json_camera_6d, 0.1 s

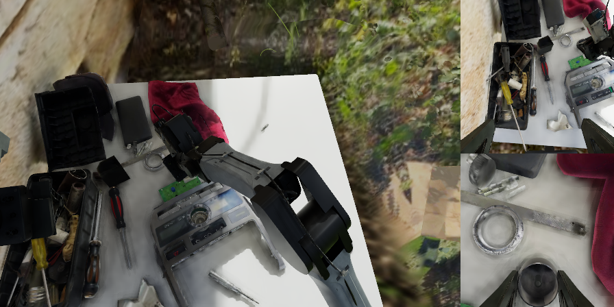R -138 19 798, -38 5 92, 73 -59 33, 42. L -293 77 420, -8 2 100, 99 -13 8, 92. Camera 723, 0 -49 -87
{"right": {"position": [-0.138, 0.019, 0.798], "rotation": [-0.565, -0.804, -0.186, 0.733, -0.593, 0.333], "gripper": 0.042}, "left": {"position": [-0.293, 0.077, 0.420], "rotation": [-0.129, -0.992, 0.009, 0.989, -0.128, 0.080], "gripper": 0.092}}

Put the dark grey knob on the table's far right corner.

{"right": {"position": [-0.137, 0.019, 0.798], "rotation": [-0.566, -0.803, -0.184, 0.733, -0.593, 0.333], "gripper": 0.000}, "left": {"position": [-0.293, 0.077, 0.420], "rotation": [-0.129, -0.992, 0.009, 0.989, -0.128, 0.080], "gripper": 0.092}}
